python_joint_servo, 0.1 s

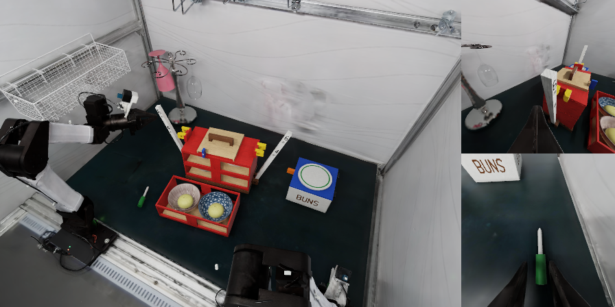R joints -76 77 18 -14 -49 -68, 172 -460 28, 77 1 -63, 2 -100 0, 36. L joints 18 85 41 31 62 11, 392 279 231, 71 -70 -9, -70 -71 1, 0. Camera -134 -299 817, 61 30 -73, 44 -90 0
right.servo_j([-1.328, 1.348, 0.319, -0.253, -0.854, -1.195])
right.gripper.move(0.036)
left.servo_j([0.318, 1.481, 0.717, 0.544, 1.079, 0.189])
left.gripper.move(0.000)

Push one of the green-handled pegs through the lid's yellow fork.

right.servo_j([-1.308, 1.377, 0.295, -0.160, -0.834, -1.159])
